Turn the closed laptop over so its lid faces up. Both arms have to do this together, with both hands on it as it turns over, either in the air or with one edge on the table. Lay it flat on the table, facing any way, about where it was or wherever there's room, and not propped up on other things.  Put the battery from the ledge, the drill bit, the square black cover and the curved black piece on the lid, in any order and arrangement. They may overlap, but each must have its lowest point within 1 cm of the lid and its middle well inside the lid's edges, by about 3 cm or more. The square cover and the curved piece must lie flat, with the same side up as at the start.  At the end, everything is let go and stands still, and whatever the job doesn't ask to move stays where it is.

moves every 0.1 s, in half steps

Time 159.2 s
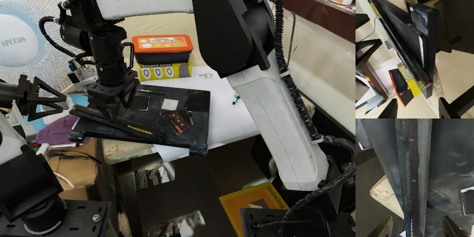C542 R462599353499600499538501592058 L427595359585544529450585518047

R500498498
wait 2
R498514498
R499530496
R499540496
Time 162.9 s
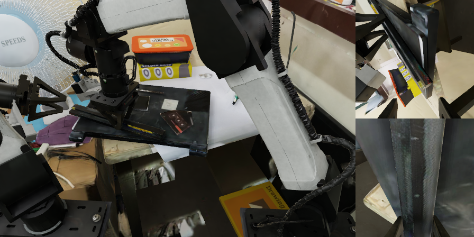C542 R462607352499600496538504593036 L427595359585544529450585518048

R505506535506502499523
R505504533506500499514
R503496521
R502494514
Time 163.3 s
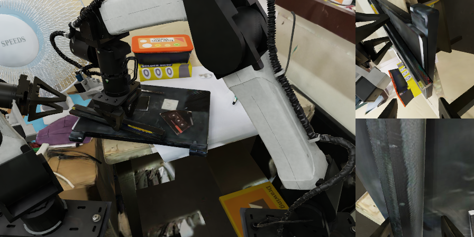C542 R462608355499600497538504592054 L427595359585544529450585518048

R504496513
R504484513
R505472511
R503450508
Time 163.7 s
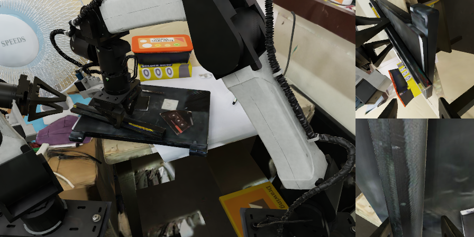C542 R462607357499600499538501593054 L427595359585544529450585518048

R502432500
R501416490
R503412480
R509438469490498497500
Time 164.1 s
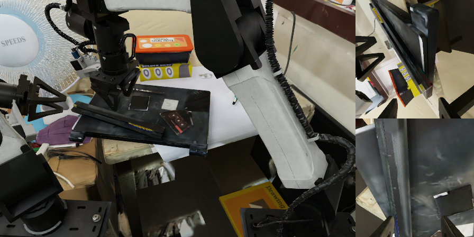C542 R460595363496600505539497592054 L427595359585544529450585518048

R512468459487498494500
R514492456485498492500
R510496457485498494500
R506494460486498496500
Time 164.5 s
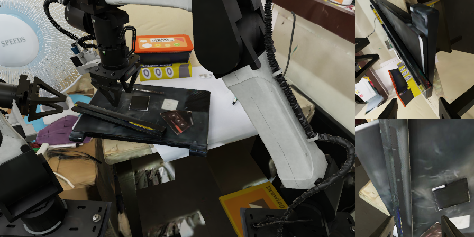C542 R462594362499600504539497592054 L427595359585544529450585518048

R501492462488498498500
R499492467490498501500
R497492475492500503500
R493492479493500503500
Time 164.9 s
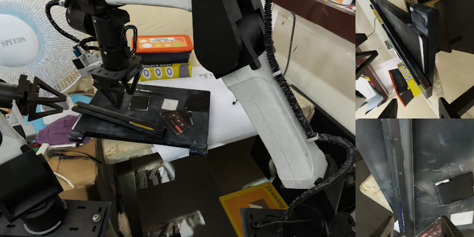C542 R464594360501600501539499592054 L427595359585544529450585518048

R492492483495500503500
R494492489
R495492495
R498492502
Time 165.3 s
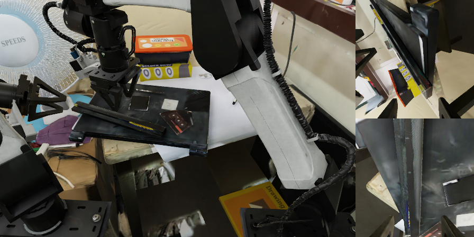C542 R463594358501600499538501592054 L427595359585544529450585518048

R499492504
R499492504
R499494504
R499494504
R499494504
R499494504
R499494504
R499494504
R500494502
R500494502
R500494502
R500496502
R500496502
R500496502
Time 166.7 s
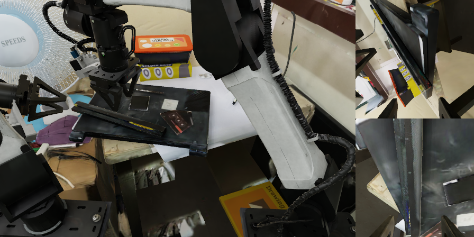C542 R463594358500600499539501592054 L427595359585544529450585518048

R500496502
hold
hold
hold
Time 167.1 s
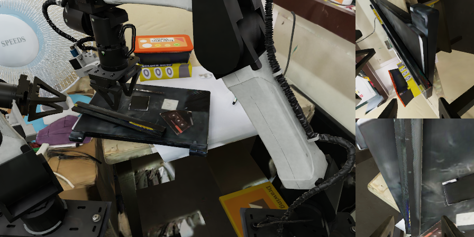C542 R463593358500600499539501592054 L427595359585544529450585518048

hold
hold
hold
hold
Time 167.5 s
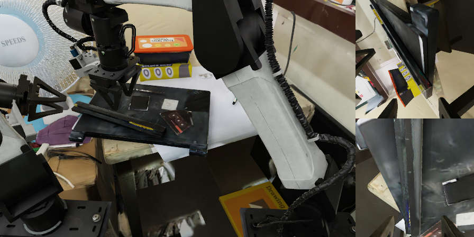C542 R463593358500600499539501592054 L427595359585544529450585518048

done
